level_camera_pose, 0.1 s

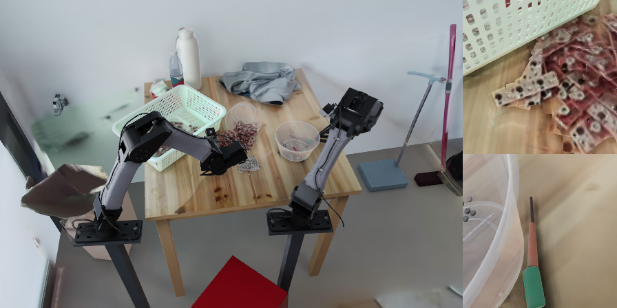R 347 1024 1041, -76 60 26, 50 26 83, 31. L -75 1020 936, -18 58 79, 98 0 22, 11. Camera 1064, 0 73 68, 100 0 0
R587756510424560526550526583031 L481755484482558579598500522011

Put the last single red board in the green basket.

L481755484481558580598501522000
